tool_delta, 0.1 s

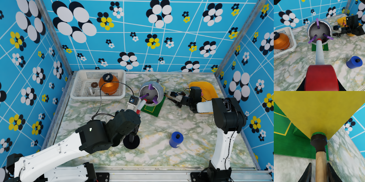R 242 835 619, -71 41 57, 36 -48 80, 28. L 0 572 328, 36 54 76, 90 2 -44, 38. Camera 876, 2 78 62, 100 -2 0

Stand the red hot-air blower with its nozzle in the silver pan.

R500500500500500500499 L512495499503506497462
